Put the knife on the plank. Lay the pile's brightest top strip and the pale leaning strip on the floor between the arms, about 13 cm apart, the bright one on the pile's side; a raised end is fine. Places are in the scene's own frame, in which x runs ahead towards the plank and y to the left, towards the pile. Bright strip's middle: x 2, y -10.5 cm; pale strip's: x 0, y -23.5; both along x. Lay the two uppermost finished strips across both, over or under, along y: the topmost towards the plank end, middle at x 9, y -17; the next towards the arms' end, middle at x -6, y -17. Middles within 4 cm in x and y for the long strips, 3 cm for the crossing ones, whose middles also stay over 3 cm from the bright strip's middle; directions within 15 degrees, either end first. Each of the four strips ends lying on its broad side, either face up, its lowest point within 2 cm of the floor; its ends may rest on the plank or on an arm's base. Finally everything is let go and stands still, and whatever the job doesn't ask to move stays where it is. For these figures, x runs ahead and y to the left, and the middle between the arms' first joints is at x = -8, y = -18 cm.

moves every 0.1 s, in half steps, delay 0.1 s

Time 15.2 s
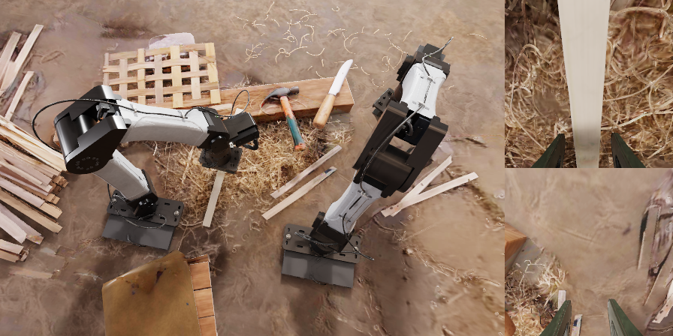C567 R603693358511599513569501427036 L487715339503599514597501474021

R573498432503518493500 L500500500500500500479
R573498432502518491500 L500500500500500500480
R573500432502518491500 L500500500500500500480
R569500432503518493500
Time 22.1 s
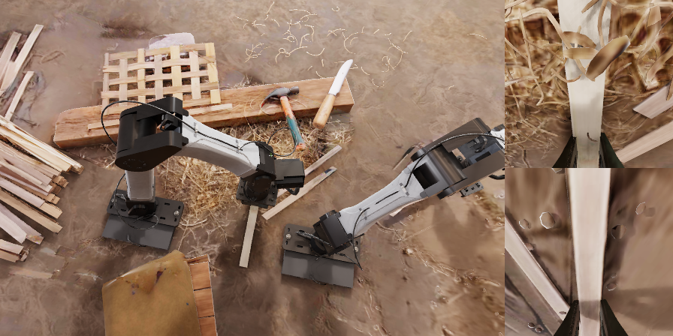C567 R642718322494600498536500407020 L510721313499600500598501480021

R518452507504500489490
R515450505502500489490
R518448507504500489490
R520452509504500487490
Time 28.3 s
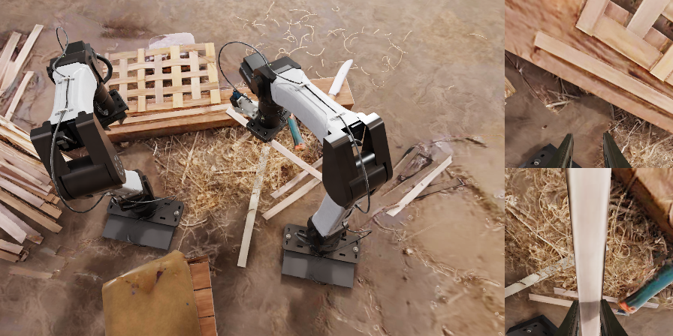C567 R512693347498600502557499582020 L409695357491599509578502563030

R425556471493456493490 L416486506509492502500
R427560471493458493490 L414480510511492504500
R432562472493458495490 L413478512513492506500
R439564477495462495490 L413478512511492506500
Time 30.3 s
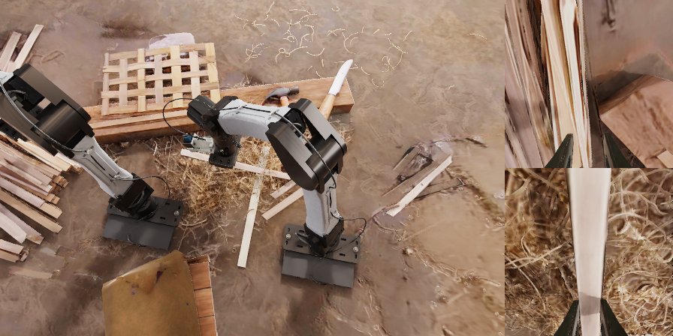C567 R490718341499600501523499597020 L359699354484598508553501585030

R506518489495496495490 L465480509507498507500
R503508495 L467480510507498507500
L467482510507498507500
L463482509507498507500
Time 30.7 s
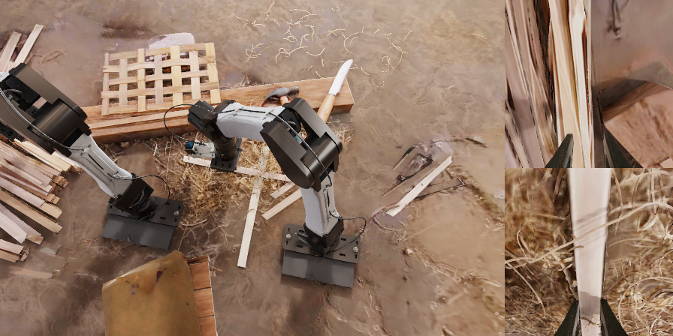C567 R491720340501600499521501598020 L357699354483598508552501585030

L467482508507498507500
L471480509507498507500
L478478510507500507500
L479478510507500507500
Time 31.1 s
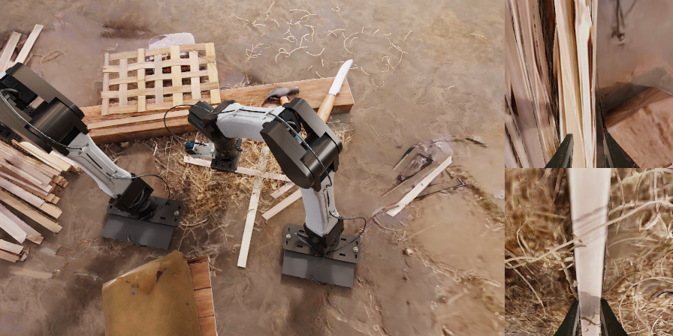C567 R491720340501600499521501598020 L355700354483598508551501586030

L479478508507500507500
L479478508507500505500
L483482507507500505500
L493490505
hold
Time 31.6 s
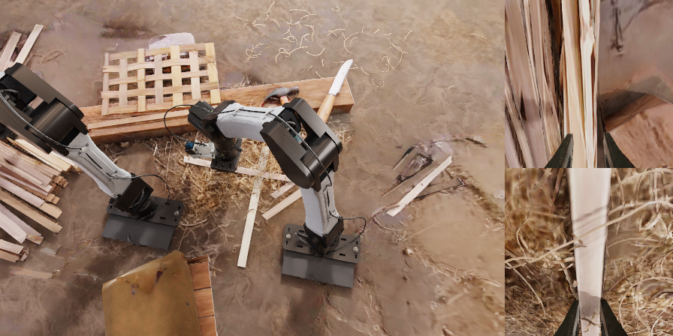C567 R491720340501600499521501598020 L352697355480597511550500586030

hold
hold
hold
hold
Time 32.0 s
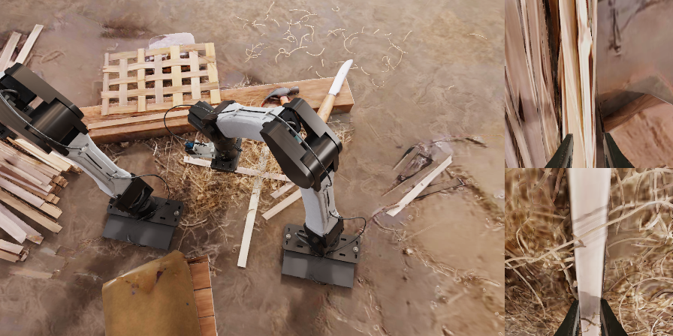C567 R491720340501600499521501598021 L353697355481597512551500586030

R500500500500500500516 L500512500494498489500
R500500500500500500516 L502528498488496480500
R500498500500500500513 L502542498485494476500
L504550497485494476500
R502474500 L504544497489494484500
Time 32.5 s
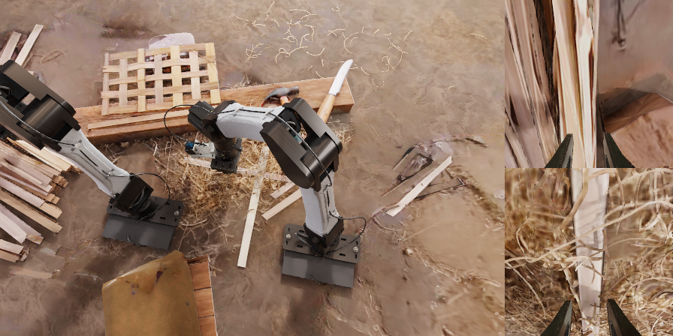C567 R491720340501600499521501598035 L353703355492599506551499586030

R504452501500502500500 L502540500492494489500
R515426503503510504500 L502532498495494493500
R515402516508516511500 L502528500495496497500
R518392521513520514500 L500526500
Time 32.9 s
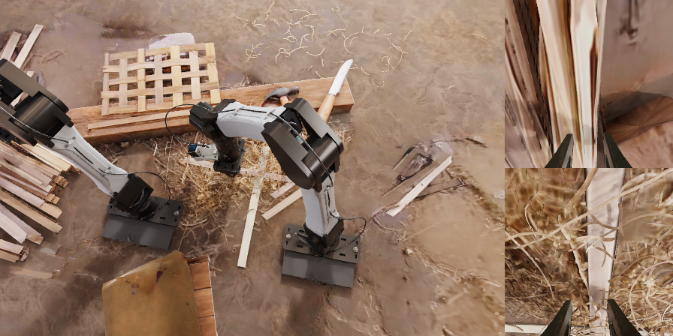C567 R495715336506600494521504598035 L352707355495600503550499587030

R529398525513528516500 L506520497
R545408522513534514500 L511520494495496495500
R546420518510532512500 L513520492495496495500
R557430512508536511500 L513520492495496495500
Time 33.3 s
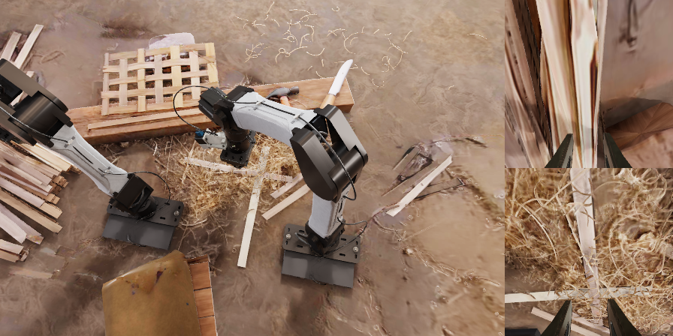C567 R501703339501600499533501594035 L351708356494600504550499587030

R568440506506538509500 L513520492495496493500
R559456501504532509500 L515520491495496493500
R563464498506534509500 L513518492495498493500
R572472495504538509500 L511514494495498495500
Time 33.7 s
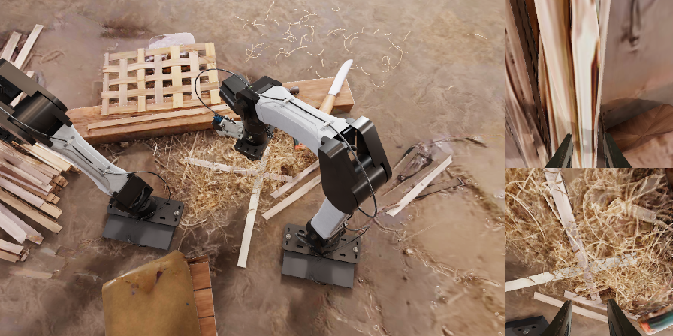C567 R511697339498600502547499588035 L352709355495600503549499587030

R584476494504544509500 L507506497
R586478494506546511500 L506502497
R586482492506546511500 L506502499500500498471
R586484490504544509500 L504502499500502500471
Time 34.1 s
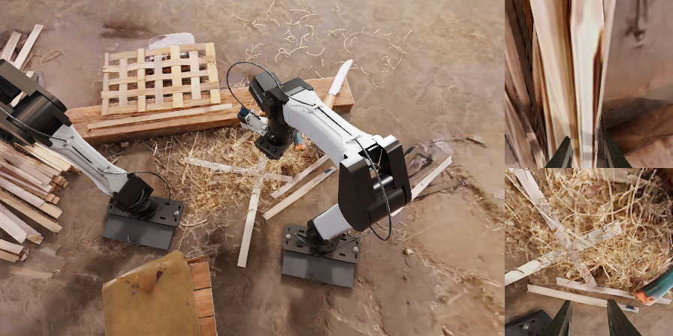C567 R526695339497600505566499575035 L353710355497600503548499588009

R584486491504544509500 L502500500500502500491
R582488491506544509500 L502500500500502500492
R582488491506542509500 L502500500500502500492
R582488491508540509500
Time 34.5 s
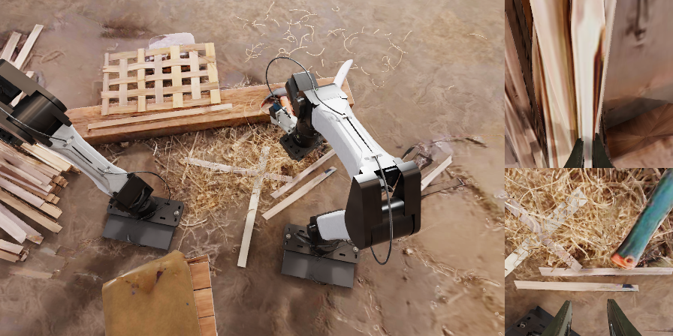C567 R541694339496600507582499557035 L353710355497600503547499588009

R582490491508540509500 L502478500
R580490491510538508500 L502454500
R580490491509536506500 L498432502
R578490494511534506500 L487414508503502507492
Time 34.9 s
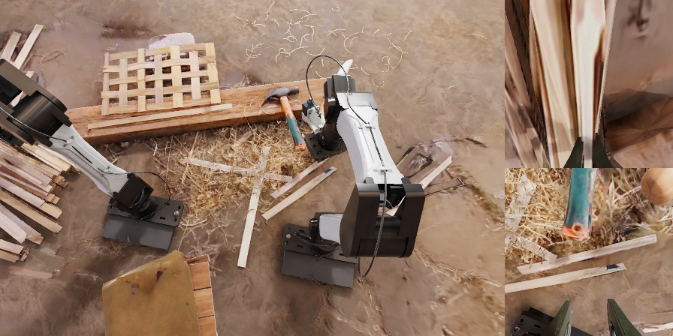C567 R555694337496599510594500535035 L356708353502600499547499588009

R579490496513534506500 L472424515507502515492
R580490495513534506500 L468438516509500517492
R580490493513534504500 L474450513509500515492
R578490494513534504500 L476454513509500515492
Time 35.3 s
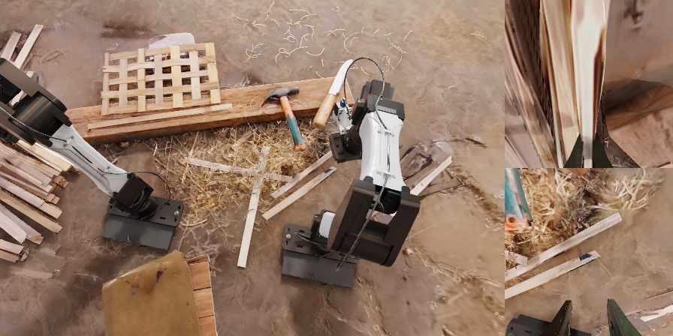C567 R570694336498599515599500513035 L356705353503600499547499588009

R579492496511534502500 L476454515509502515492
R581492497511534502500 L476454515509502515492
R583490499511534502500 L482460512506502513492
R586484502514536499500 L489474506504500509492
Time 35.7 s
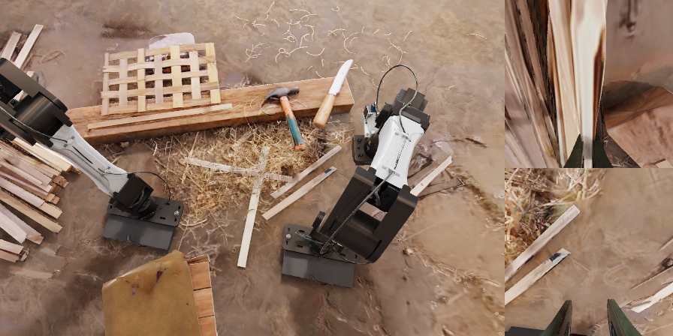C567 R583696333501599516600501492035 L353700354498600502548499588009

R589478508516536497500 L496490501
R591476508516536497500
R593480507516538497500
R594482505516542497500
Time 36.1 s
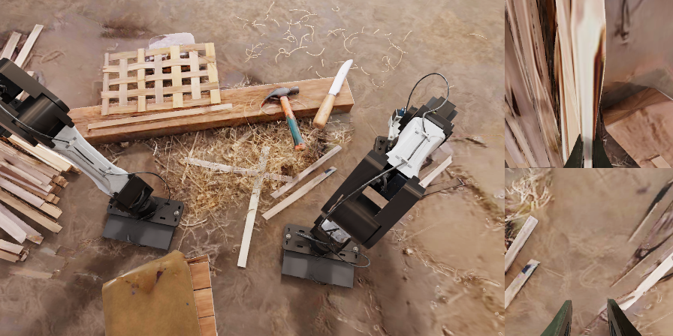C567 R597696333506598520596500473035 L353699355497600503548499588009

R593484505514542497500
R594484503513544495500
R594490503513544495500
R594496501513544495500
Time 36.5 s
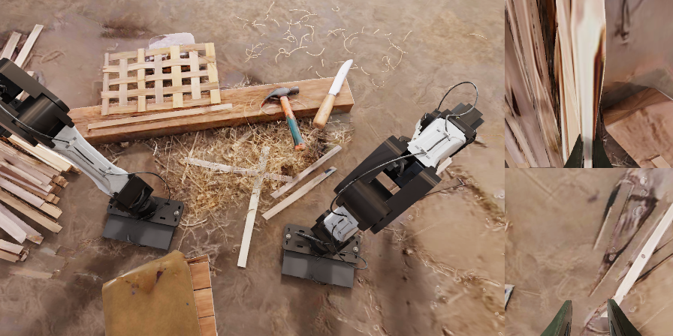C567 R611698332511597521589500454035 L353699355496600503548499588009

R587504500511542496500
R581508499511540494500
R573508497509536494500
R566508496507534495500
